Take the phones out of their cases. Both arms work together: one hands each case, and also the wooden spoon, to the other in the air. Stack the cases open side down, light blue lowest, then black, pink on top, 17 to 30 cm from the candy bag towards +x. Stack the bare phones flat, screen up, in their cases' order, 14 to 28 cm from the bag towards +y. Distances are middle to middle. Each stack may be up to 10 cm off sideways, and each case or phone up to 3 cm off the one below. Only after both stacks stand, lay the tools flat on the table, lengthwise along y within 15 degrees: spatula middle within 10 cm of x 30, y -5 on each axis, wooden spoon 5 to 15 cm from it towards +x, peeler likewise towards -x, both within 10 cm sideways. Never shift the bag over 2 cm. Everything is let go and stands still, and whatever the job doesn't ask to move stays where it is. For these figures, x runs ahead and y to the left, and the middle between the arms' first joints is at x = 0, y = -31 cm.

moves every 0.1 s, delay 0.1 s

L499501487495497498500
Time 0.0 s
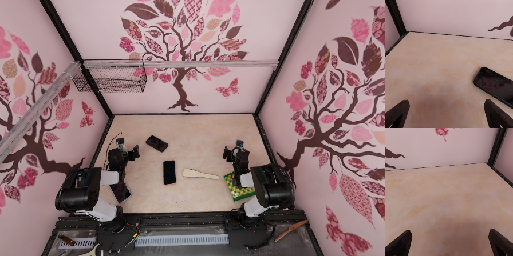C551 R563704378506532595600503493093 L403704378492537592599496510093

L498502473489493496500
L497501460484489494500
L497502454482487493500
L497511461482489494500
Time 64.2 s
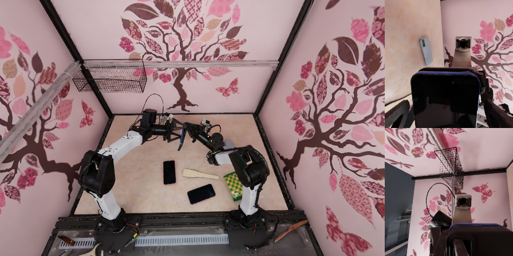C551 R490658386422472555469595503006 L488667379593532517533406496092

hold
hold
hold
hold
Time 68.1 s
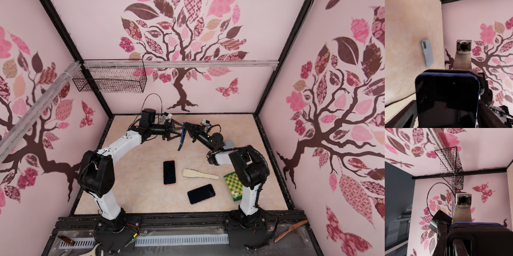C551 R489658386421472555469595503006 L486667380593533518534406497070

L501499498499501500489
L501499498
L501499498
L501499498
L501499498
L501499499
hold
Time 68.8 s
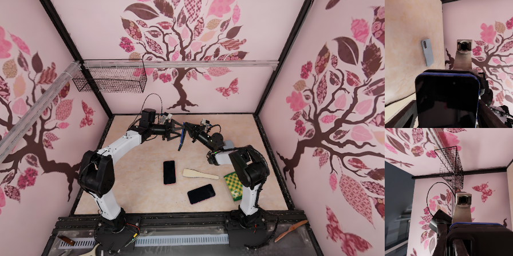C551 R489658386421472555469595503006 L486667380593533518534406497070

hold
hold
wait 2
R508502500 L496497502
R514505498 L491496504
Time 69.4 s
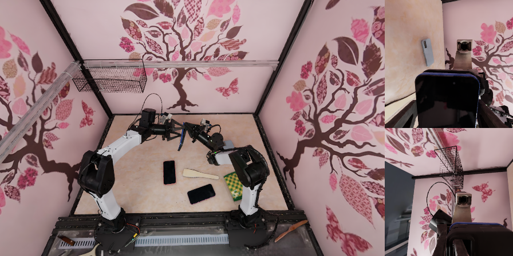C551 R489658386421472555468595503006 L486667379592533518534406497070

R522509498501500494495 L483494506501501500490
R530515499501498487495 L475493508501502501490
R532520502500497480495 L475499503505506505490
R522528499498493474495 L482505496510510508490
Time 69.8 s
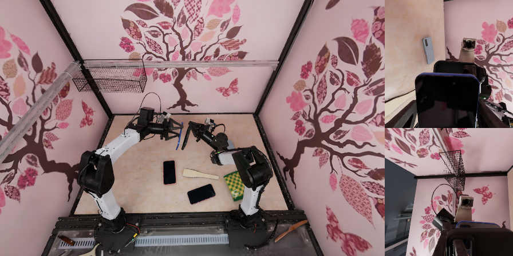C551 R500655388423471557473596511006 L481665380592536517537407498070

R511541495494489469495 L493514486512514511490
R508548495491488467495 L497523481511516513490
R511549497491488467495 L500527480511516514490
R512546497491488468495 L501528480512515515490
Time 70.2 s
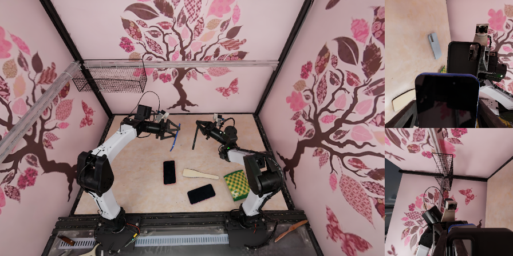C551 R506658389416491554498599514006 L480666374589544508545412483070

R513545494491488469495 L502529481513514516490
R514546492490488469495 L502529482513513516490
R516547489489488469495 L505528482514513516490
R517546488489488470495 L507527481514513516490
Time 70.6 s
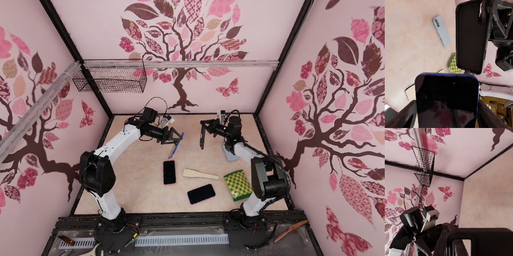C551 R512663392416515552526595516006 L483673365583556499553421468070

R518546485488488470495 L511528479515513516490
R518546483488488471495 L514528477515513516490
R519548482487489472495 L515529475515512516490
R521552483486490472495 L515529474514512516490
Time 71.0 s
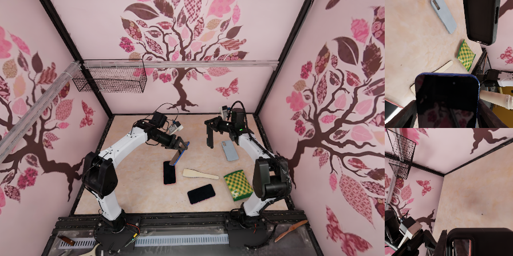C551 R518665394421536549551583522006 L490680356573568493556434451070

R515551482484491480495 L507520486512507512490
R515549482484492480495 L507519488512507512490
R516546482485492479495 L509521486513507513490
R513539484486493484495 L505519490511505510490
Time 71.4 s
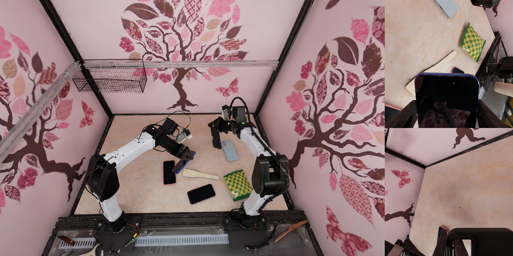C551 R524672394430554546568569523006 L495685349564576492557445439070

R516537484487493482495 L509521485511507511490
R518540483486493480495 L511522485513507512490
R513536484486494485495 L507517494512505509490
R515537484486494484495 L510520490512507511490
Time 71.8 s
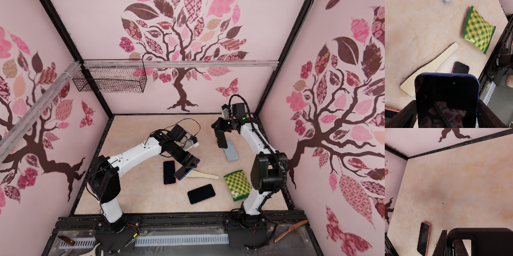C551 R529675395440566545580554526006 L501689339555583491555456429070

R517539482486494481495 L512524489513507512490
R513535483486495486495 L508522495511505510490
R515536483486495484495 L512526491511506512490
R517538483486494481495 L514530491511507513490
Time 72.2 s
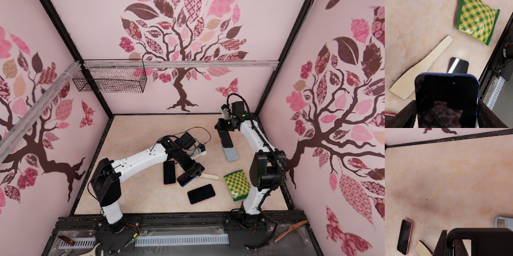C551 R534678396452576545588539528006 L506691332548587493550466421070

R513535483486495485495 L510528499510504512490
R515539482487495484495 L514526494511506512490
R517543481487494482495 L516524493513507512490
R512539481486495486495 L513519499512505510490
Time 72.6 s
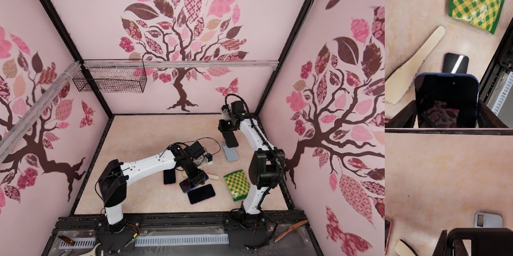C551 R541682397467582546593521530006 L511698326538592495546476415070

R515549481485495485495 L514522496512506511490
R519558480485495484495 L512526495512506512490
R517557480485495485495 L511524499511505511490
R514564479486495489495 L510528498511505511490
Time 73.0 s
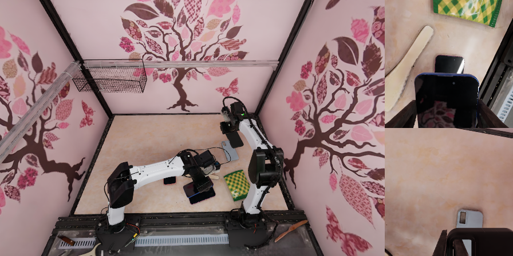C551 R547689397480587544595505532006 L517702319530595499539487409070

R512566481487496492495 L508531499510504510490
R511569482488496494495 L508532501510504510490
R508556484488497497495 L505527505509503508490
R504551485489498499495 L504526509508501505490
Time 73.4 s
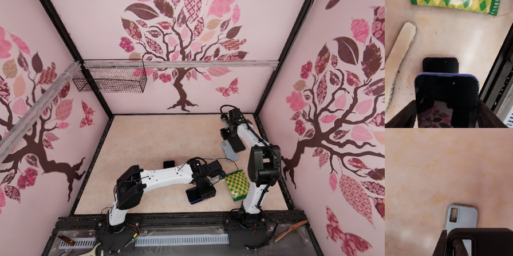C551 R551702396488590542594497534006 L520710314522598501534494406070

R501547484490499501495 L501525513507500503490
R498547482489499502495 L501524514506499502490
R498548480487499502495 L498530513505499503490
R497545480487499503495 L494534512505499505490
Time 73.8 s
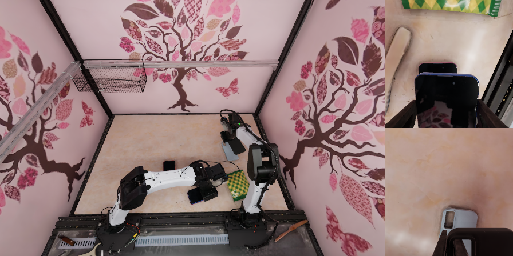C551 R552707398489589544594495534006 L522711315523597503533495406070

R497540479487499503495 L493532511504499505490
R497539477487499503495 L494530511504499505490
R497538477487499503495 L495527511504499504490
R497537476486499503495 L494525511505499504490
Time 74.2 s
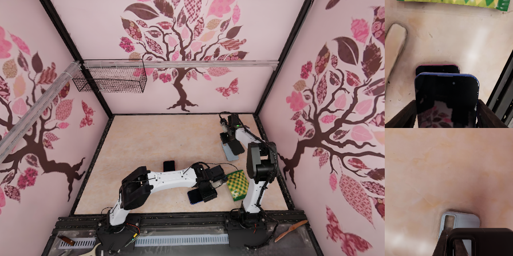C551 R552710398489589545594494534006 L522715315523597504533496406070

R497537476486499503495 L493526510504499504490
R497537475486499503495 L493527510504499504490
R497538475486499503495 L493526510504499504490
R497538474485499503495 L493526510504499504490
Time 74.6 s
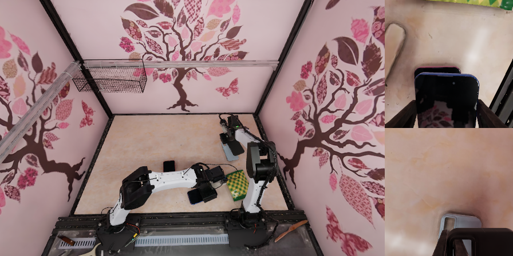C551 R552712399489588545594494534006 L522717315523597504533496406070

R497537475485499503495 L493525509504499504490
R497536474485499503495 L493524509504499504490
R497534474486499503495 L493522509504499505490
R497533473486499503495 L493521509504499505490
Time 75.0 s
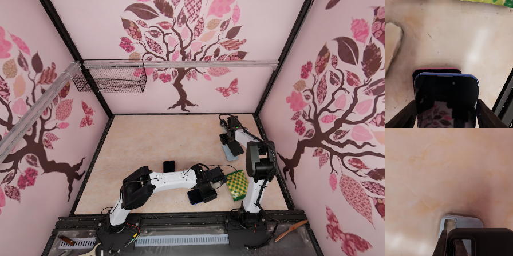C551 R552713399489588545594494534006 L522719315523597504533496406070

R497532473485499503495 L492520509504499505490
R497531473485499503495 L493519509504499504490
R497530474485499503495 L493518509504499504490
R498528474486499502495 L493517508503499504490
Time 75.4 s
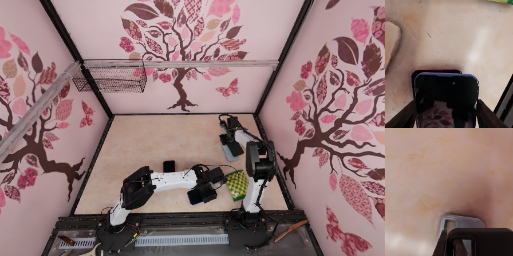C551 R552716398489590543594495534006 L521721316522597505533497406070

R498520478489499502495 L494512507502499503490
R498510485493499502495 L497505504
R498502493496499502495 L496504501
R499500497 L496504500
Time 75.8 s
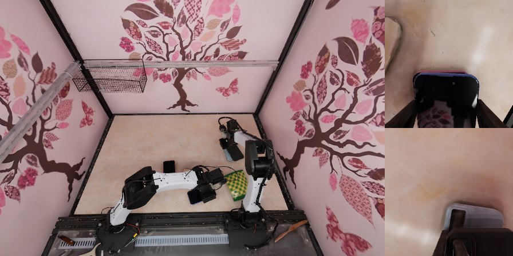C551 R552722392487593534594500535006 L521723317521597508533500406070

L496504499
L496504499
L496503499
L496503499
L496503499
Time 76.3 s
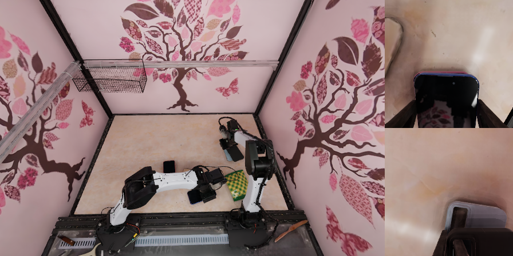C551 R552722392487593533594501535006 L521723317521597508533500406070

L496503499
R499499502 L496503500
R499499503 L497503500
R500499503 L497503500
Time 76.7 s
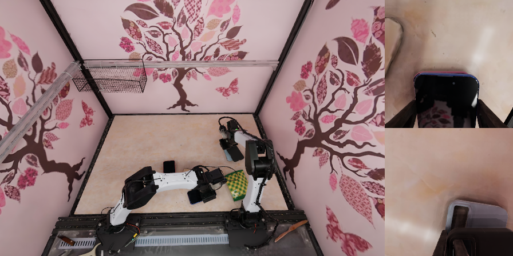C551 R552722392487594532594501535006 L521723317521597508533500406070

R500499503 L498503500
R500499503 L497503500
R500499503 L498503501
R500499503 L498502500
R500499503 L498502500
R500499502 L498502500
R500494504503500500495 L498502500
R499489507504500500495 L498502500
R499481508504500500495 L498502500
R499472509505500500495 L498502500
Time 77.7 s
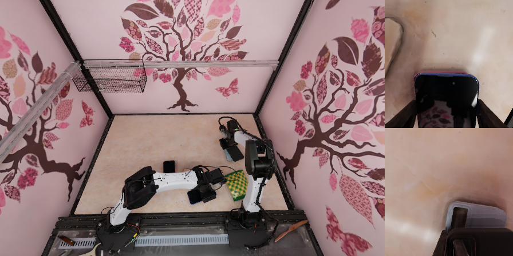C551 R552721393487593534594501535006 L521723317521597508533500406070

R500467504503500500495 L498502500
R500466497 L498502500
R497470494499500499495 L498502500
R494475495498500499495 L498502500
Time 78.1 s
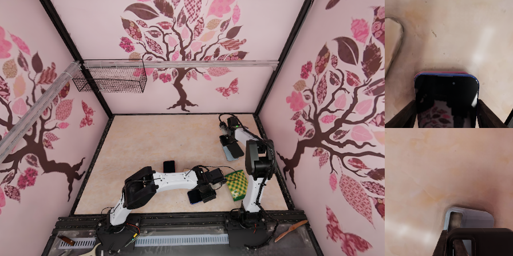C551 R551715395486593535594500535006 L521723317521597508533500406070

R492481496 L498502500
R492486496498500499495 L498502500
R491490496 L498502499
R492491499498500499495 L498502499
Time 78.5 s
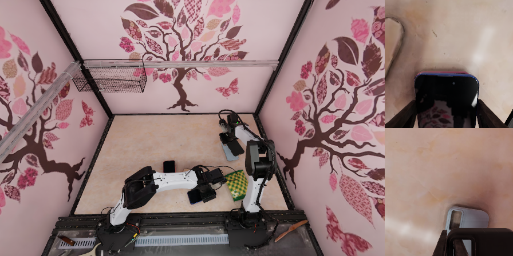C551 R550711396486593534593500537006 L521723317521597508533500406070

R495494499 L498502499
R497498497 L498502499
R499502494 L498502499
R499502493 L498502499
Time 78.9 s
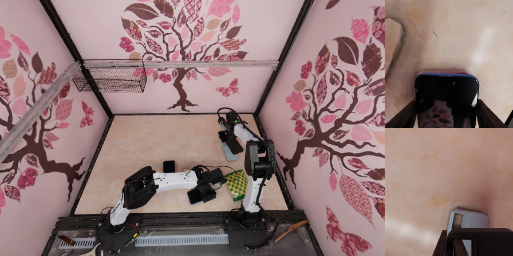C551 R549709397486593535593500537006 L521723317521597508533500406070

R499501494 L498502499
R499501495 L498502499
R499500496 L498502499
R499500497 L498502499
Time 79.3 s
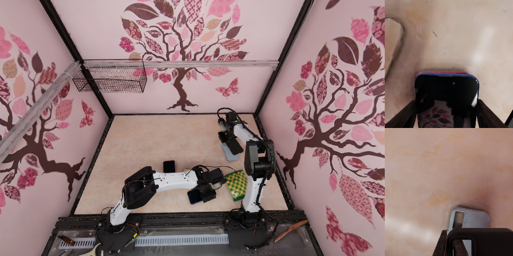C551 R548709396487593534593500536006 L521723317521597508533500406070

L498502499
L498502499
L498502499
L498502499
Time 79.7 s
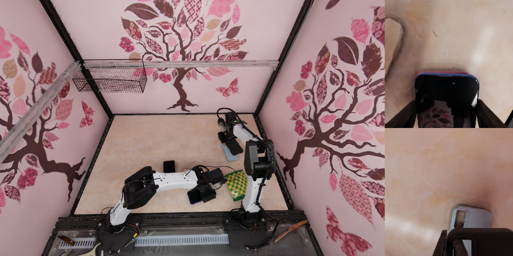C551 R548710396487594533593501536006 L521723317521597508533500406070

R500504500 L498502499
R500509500 L498502499
R500514500 L498502499
R500519500 L498502499
R500523500 L498502499
R500524501 L498502499
R500519501 L498502499
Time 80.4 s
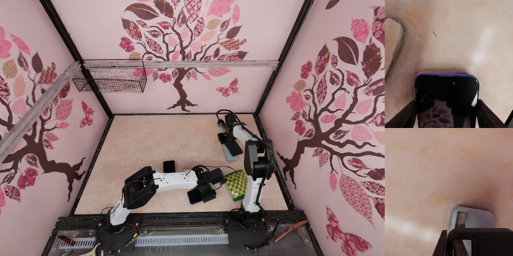C551 R548714395487594533593501536006 L521723317521597508533500406070

R500517501 L498502499
R500515501 L498502499
R500514501 L498502499
R500515500 L498502499
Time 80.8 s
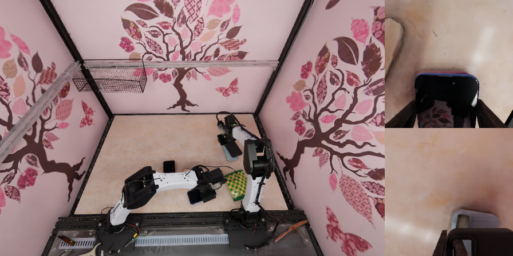C551 R548716396487593533593500536006 L521723317521597508533500406070

R500515500 L498502499
R500515499 L498502499
R500515499 L498502499
R500514499 L498502499
